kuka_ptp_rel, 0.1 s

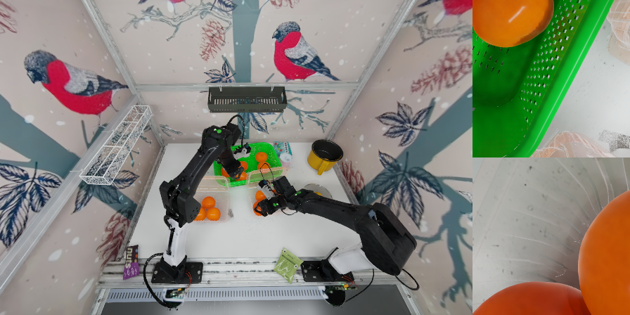R joints 34 89 46 -18 -20 7, 258 -62 52, 18 55 -82, 57 -74 -37, 75. L joints -29 122 133 -92 6 25, 368 80 204, 7 -16 -98, -81 -58 4, 85. Camera -50 58 804, 64 0 -77, -1 -100 -1

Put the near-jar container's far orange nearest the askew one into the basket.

R: PTP_REL {A1 0.05, A2 -0.04, A3 0.07, A4 -0.14, A5 0.28, A6 -0.06}
R: GRIP(63.1)
L: PTP_REL {A1 -1.72, A2 -2.28, A3 -3.43, A4 0.63, A5 -1.75, A6 6.62}
L: GRIP(84.8)
